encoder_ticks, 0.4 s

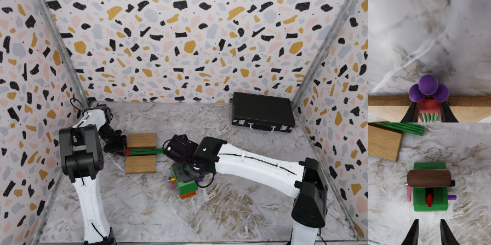R joints 63 109 97 -61 16 42, 245 48 160, 38 12 -92, 30 -96 0, 28. L joints 9 130 100 -64 14 -83, 420 323 21, 0 -27 -96, 100 4 -1, 28. Camera -136 88 848, 66 -4 -75, -2 -100 3
2765,3283,3152,1354,2228,2522,28,2154,3527,3188,1325,2211,1108,28

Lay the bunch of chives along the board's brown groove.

2765,3283,3152,1354,2228,2522,29,2150,3540,3204,1324,2208,1107,27
